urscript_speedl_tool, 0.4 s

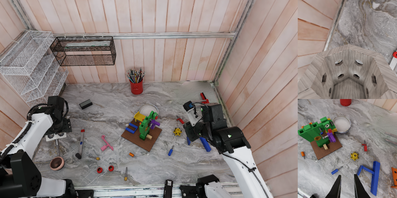R 165 618 352, -33 74 59, 87 -1 50, 19. L -477 725 380, -44 88 16, 84 35 42, 87. Camera 858, 0 77 63, 100 1 0

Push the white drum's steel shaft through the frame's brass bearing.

speedl(in_tool([0.000, 0.000, 0.000, 0.00, 0.00, 0.00]), a=5) # right
rq_move(210) # right
speedl(in_tool([-0.023, 0.227, -0.095, -0.96, -0.13, -0.75]), a=5) # left
rq_move(85) # left
